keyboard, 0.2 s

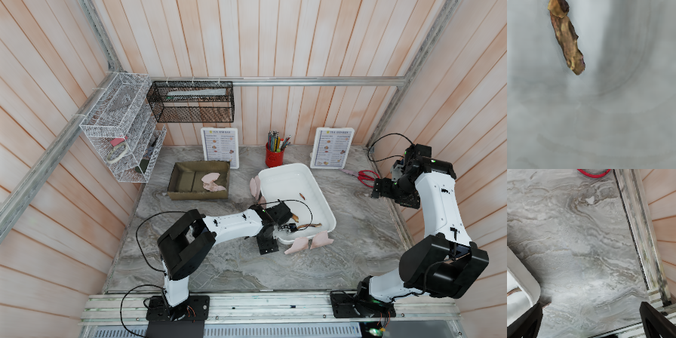R 463 680 409, 9 97 24, 94 0 -35, 94. L 44 849 336, 9 98 19, 19 17 -97, 84. Camera 879, -1 78 63, 100 1 0

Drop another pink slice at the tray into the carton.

L> a14 r17 w8 k1 l1 x14
